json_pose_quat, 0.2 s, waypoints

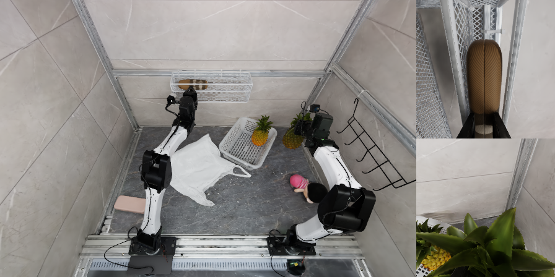R 489 -408 303, 90 -19 -39, -20 -98 0, 30. L 651 153 385, 99 -1 14, -14 -1 99, 17. Camera -120 68 897, 65 0 -76, 0 -100 1
{"right": {"position": [0.489, -0.408, 0.303], "rotation": [0.058, 0.829, -0.084, 0.550], "gripper": 0.030}, "left": {"position": [0.651, 0.153, 0.385], "rotation": [0.534, 0.466, 0.459, 0.535], "gripper": 0.017}}

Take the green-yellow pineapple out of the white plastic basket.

{"right": {"position": [0.548, -0.496, 0.276], "rotation": [0.098, 0.806, -0.135, 0.567], "gripper": 0.000}, "left": {"position": [0.608, 0.148, 0.387], "rotation": [0.465, 0.379, 0.545, 0.586], "gripper": 0.058}}
